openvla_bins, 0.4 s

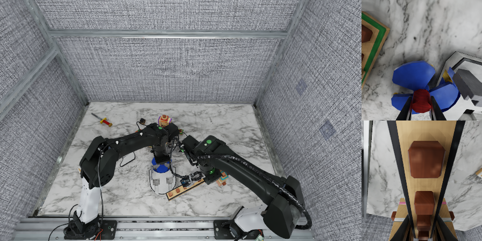R 118 226 749, 19 53 82, -45 -70 55, 31. L -94 202 902, -1 63 78, 32 74 -59, 24. Camera 869, 1 -64 -77

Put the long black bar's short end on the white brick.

107 133 122 167 159 161 0 128 127 126 131 129 130 0
